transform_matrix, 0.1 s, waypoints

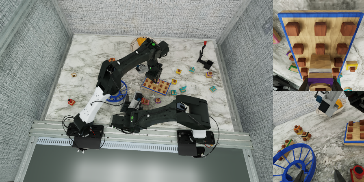R 171 57 125, 96 7 -26, -3 -94 -35, 41. L 302 -80 106, -15 -26 -95, 92 -38 -5, 31. Camera -173 11 865, 46 3 -89, 6 -100 0
right matrix: 0.266 -0.025 0.964 0.171 -0.347 -0.935 0.071 0.057 0.899 -0.354 -0.257 0.125; gripper: 0.041
left matrix: 0.356 0.922 -0.154 0.302 0.887 -0.385 -0.257 -0.080 -0.296 -0.046 -0.954 0.106; gripper: 0.031

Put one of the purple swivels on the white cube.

right matrix: 0.280 -0.018 0.960 0.170 -0.359 -0.929 0.087 0.061 0.891 -0.368 -0.267 0.126
left matrix: 0.350 0.934 -0.067 0.325 0.911 -0.356 -0.210 -0.074 -0.220 0.013 -0.975 0.080; gripper: 0.000
